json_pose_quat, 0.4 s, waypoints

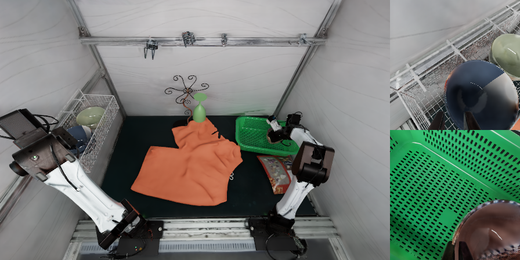R 485 -421 107, 58 13 -80, 35 -93 11, 6. L 177 506 456, 57 57 -59, 75 -65 9, 21. Camera -130 64 877, 65 -2 -76, -1 -100 1
{"right": {"position": [0.485, -0.421, 0.107], "rotation": [0.006, -0.931, -0.188, -0.314], "gripper": 0.006}, "left": {"position": [0.177, 0.506, 0.456], "rotation": [0.149, -0.802, -0.391, -0.426], "gripper": 0.021}}

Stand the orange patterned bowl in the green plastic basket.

{"right": {"position": [0.491, -0.432, 0.112], "rotation": [-0.013, -0.928, -0.178, -0.327], "gripper": 0.000}, "left": {"position": [0.170, 0.511, 0.447], "rotation": [0.160, -0.801, -0.409, -0.407], "gripper": 0.022}}
